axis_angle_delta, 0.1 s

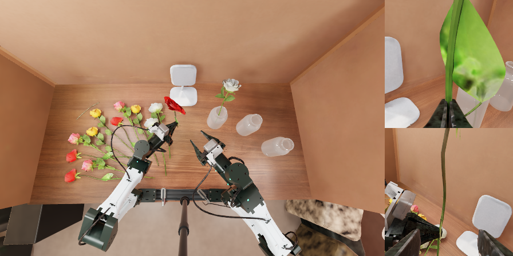R 255 -51 425, 75 65 -10, 66 -74 13, 49. L 343 40 292, 72 -69 -2, -69 -72 9, 5. Camera 149 -7 998, 24 -4 -97, 1 -100 4

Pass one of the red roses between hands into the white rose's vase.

right position: 2.4 2.5 -0.5; rotation: 0.66 -0.69 0.29 4.6; gripper: 5.0
left position: 0.0 0.0 0.0; gripper: 0.0
